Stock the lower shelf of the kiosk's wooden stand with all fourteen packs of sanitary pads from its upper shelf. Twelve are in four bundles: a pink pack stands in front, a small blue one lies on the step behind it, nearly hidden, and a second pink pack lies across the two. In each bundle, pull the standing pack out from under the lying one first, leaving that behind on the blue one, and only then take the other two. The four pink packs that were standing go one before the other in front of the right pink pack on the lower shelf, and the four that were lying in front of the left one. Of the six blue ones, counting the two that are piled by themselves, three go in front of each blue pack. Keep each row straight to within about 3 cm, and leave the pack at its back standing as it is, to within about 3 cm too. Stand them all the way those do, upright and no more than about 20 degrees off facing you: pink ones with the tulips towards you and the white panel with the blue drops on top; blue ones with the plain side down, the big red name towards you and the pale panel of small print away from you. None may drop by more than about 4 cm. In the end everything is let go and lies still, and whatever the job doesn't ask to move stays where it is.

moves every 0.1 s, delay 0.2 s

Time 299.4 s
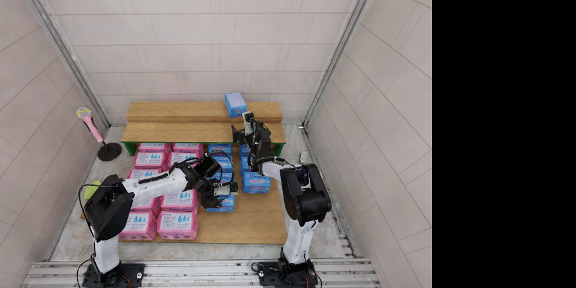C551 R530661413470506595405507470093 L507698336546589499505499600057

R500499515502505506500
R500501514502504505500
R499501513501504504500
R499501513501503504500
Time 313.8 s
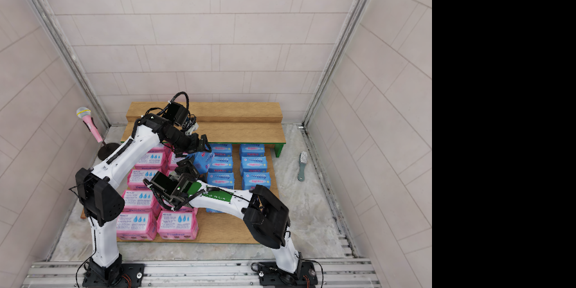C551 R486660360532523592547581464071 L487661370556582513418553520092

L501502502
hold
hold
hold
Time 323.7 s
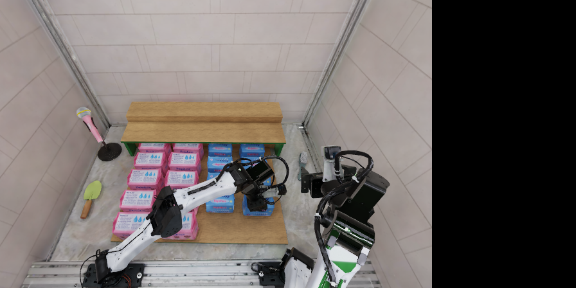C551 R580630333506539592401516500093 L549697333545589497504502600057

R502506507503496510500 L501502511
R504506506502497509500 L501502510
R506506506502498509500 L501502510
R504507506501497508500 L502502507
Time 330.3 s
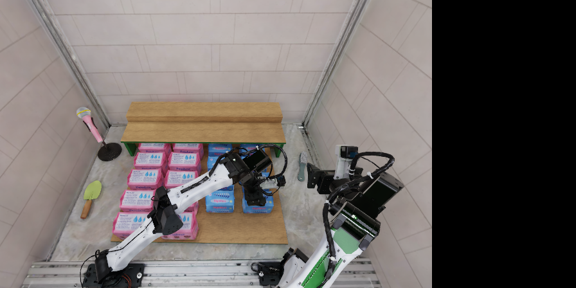C551 R584632336498535594400498498093 L547685336547588498504500600074

L498503499
L498505499
L498505499
L498505499
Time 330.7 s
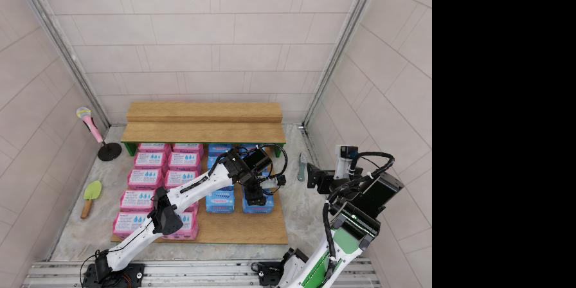C551 R584632336498535594400498498093 L547684336547588498504500600074

done
